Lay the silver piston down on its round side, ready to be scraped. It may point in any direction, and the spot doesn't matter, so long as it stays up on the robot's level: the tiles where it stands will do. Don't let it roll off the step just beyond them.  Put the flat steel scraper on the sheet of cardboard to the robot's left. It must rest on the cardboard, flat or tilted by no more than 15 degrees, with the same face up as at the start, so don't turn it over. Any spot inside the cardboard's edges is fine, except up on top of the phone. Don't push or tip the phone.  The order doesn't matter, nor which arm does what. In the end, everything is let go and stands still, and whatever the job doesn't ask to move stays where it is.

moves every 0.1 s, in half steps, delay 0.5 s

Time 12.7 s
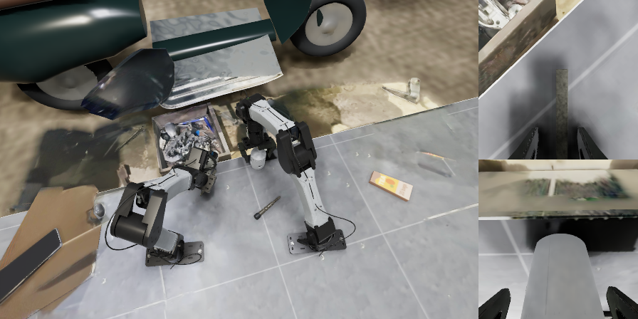C562 R517736378510594467596500528082 L468745358516593533590500456026

R500492502506500503490 L497498490494500503491
R500484502510500503490 L497486490494500503491
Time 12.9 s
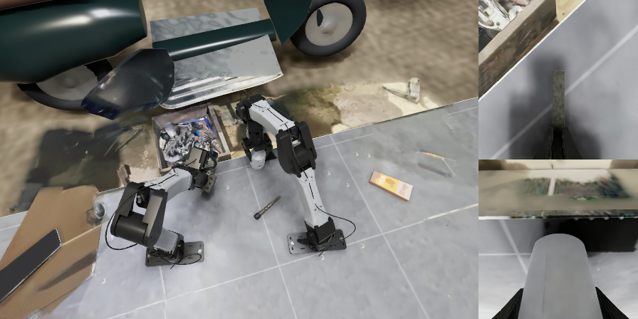C562 R518736378510594467596500528061 L468745358516593533590500456010

R500468500517500506490 L499462494
R500452502527500507490 L500442498
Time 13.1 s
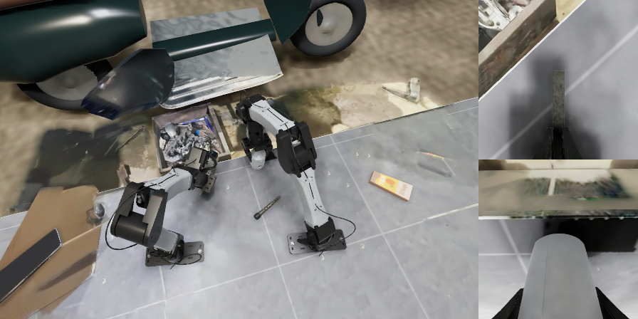C562 R518736378510594467596500528061 L468745358516593533590500456010

R500446502527500507490 L503434510
R500440504527502507490 L509430527512500497491
R500442504522502504490 L509442529514500498491
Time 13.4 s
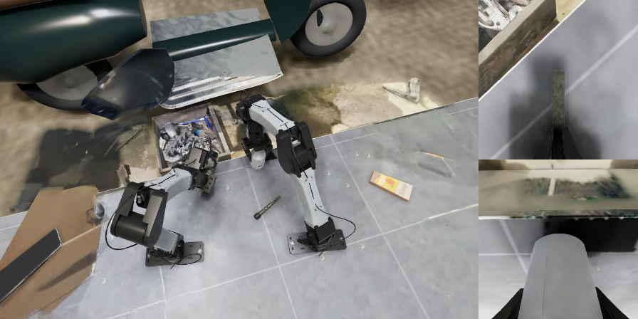C562 R518736378510594467596500528061 L468745358516593532590500456010

R498448504518502502490 L507458525512500497491
R498454504514502501490 L506468521510500499491
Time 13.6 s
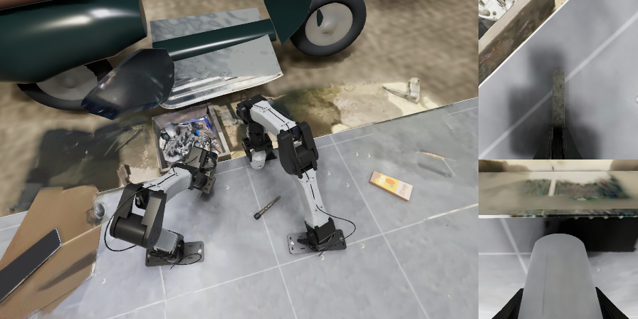C562 R518736377508595469596501528061 L467744355514595526590499456010

R498458504514502501490 L506470519508500499491
R496458504514502501490 L506470519508500499491
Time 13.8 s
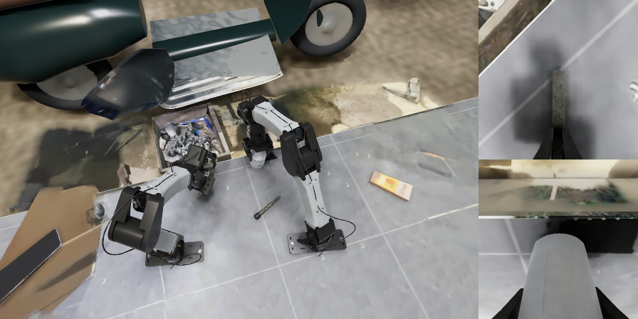C562 R518735378506596474596502528061 L466741354514596525590499456010

R496458504514502501490 L508468521510500497491
R496462504512500501490 L506474519510500499491
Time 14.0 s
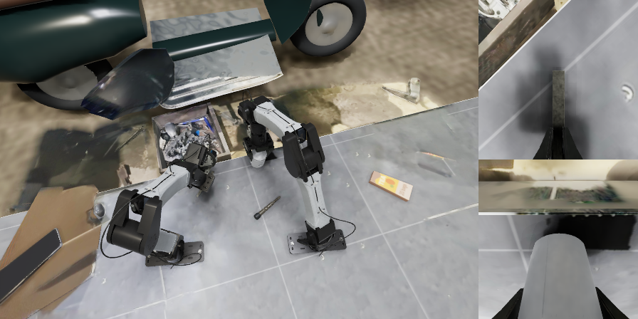C562 R518733378505597476596502528061 L467739354514596526590499456010

R496474500508500501490 L503484510
R498488500 L502494504
